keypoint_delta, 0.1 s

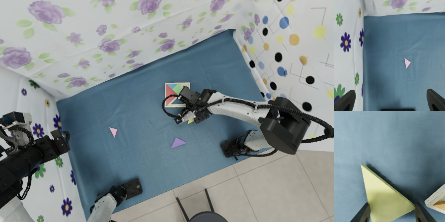R 141 789 139, 2 100 -1, -46 2 89, 58. L -356 495 3, -15 90 41, 93 -2 36, 94. Camera 807, 0 98 19, 100 0 0

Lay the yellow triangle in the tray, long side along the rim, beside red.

R492472506494502504505500499 L500500500
